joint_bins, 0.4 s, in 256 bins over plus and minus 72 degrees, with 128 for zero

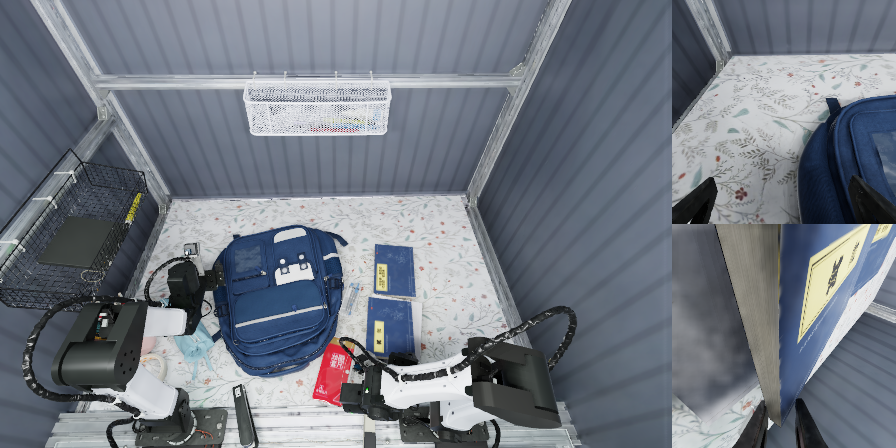R joints 80 79 27 -64 45 17, 131 -240 60, 64 -42 -64, 67 -9 74, 17. L joints -1 94 26 44 -12 1, 401 338 87, 89 20 -41, 17 -98 -11, 93. Camera -114 -67 903, 63 0 -78, -1 -100 -1

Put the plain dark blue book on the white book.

128 129 128 127 128 129 87 128 128 128 128 128 128 255
